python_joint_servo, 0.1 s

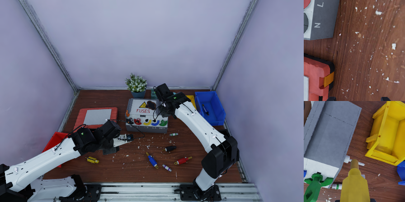R joints 32 95 96 -66 23 6, 358 -162 235, 53 -13 -84, 25 -92 30, 26. L joints -51 69 63 -61 -13 33, 195 121 179, 42 -16 -89, -90 -19 -39, 44. Camera -117 -69 877, 64 1 -77, 0 -100 -1
right.servo_j([0.557, 1.666, 1.683, -1.152, 0.402, 0.113])
right.gripper.move(0.026)
left.servo_j([-0.890, 1.201, 1.091, -1.057, -0.221, 0.571])
left.gripper.move(0.044)

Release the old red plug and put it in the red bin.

right.servo_j([0.410, 1.721, 1.720, -1.052, 0.285, 0.063])
right.gripper.move(0.014)
left.servo_j([-0.908, 1.266, 1.135, -0.981, -0.298, 0.390])
